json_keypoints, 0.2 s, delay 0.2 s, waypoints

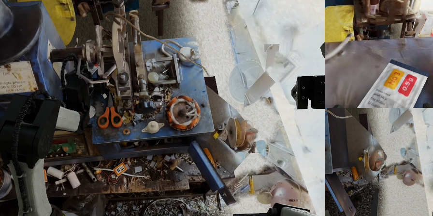R 278 -354 301, 45 0 -89, 0 -100 0, 94. L 515 239 12, 92 2 -39, 2 -100 0, 73. Camera -10 6 904, 39 -2 -92, -3 -100 1
{"right": {"points": [223.7, -353.9, 408.3, 277.9, -296.9, 301.3, 277.5, -410.9, 301.0]}, "left": {"points": [404.8, 236.9, 58.8, 516.0, 192.1, 11.8, 514.4, 285.4, 11.8]}}

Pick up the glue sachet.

{"right": {"points": [223.6, -353.9, 408.4, 277.9, -296.8, 301.4, 277.4, -410.8, 301.1]}, "left": {"points": [402.6, 236.6, 55.9, 510.2, 187.7, 6.7, 513.4, 276.5, 5.8]}}
